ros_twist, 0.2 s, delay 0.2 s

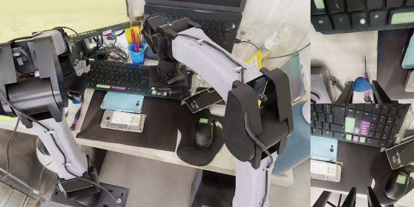R 315 53 132, 16 4 -99, 24 -97 0, 19. L 283 353 48, -2 0 -100, -3 -100 0, 29. Camera -119 -4 715, 54 12 -83, 21 -98 0

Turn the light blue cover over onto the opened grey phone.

right_twist: {linear: {x: 0.034, y: 0.110, z: -0.160}, angular: {x: -0.14, y: 0.28, z: -0.36}}
right_gripper: {position: 0.018}
left_twist: {linear: {x: -0.010, y: -0.001, z: -0.076}, angular: {x: 0.00, y: 0.02, z: 0.02}}
left_gripper: {position: 0.023}
